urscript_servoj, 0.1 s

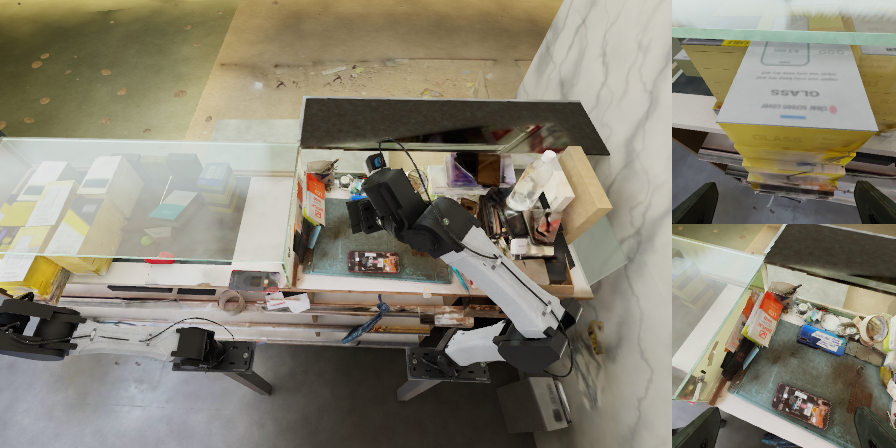R joints 52 77 97 -64 24 21, 260 -87 353, 73 26 -63, 35 -94 1, 91. L joints 95 145 131 -65 61 81, 102 838 112, 86 16 -48, 16 -99 -4, 92. Camera -178 -28 940, 54 2 -84, 3 -100 -1
servoj([0.9089, 1.3473, 1.6878, -1.1105, 0.4181, 0.3661]) # right
rq_move(3) # right
servoj([1.6519, 2.5273, 2.2803, -1.1382, 1.0611, 1.4086]) # left
rq_move(1) # left

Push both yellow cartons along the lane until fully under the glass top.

rq_move(0) # right
servoj([1.6677, 2.5891, 2.3072, -1.2182, 1.1768, 1.4686]) # left
rq_move(0) # left
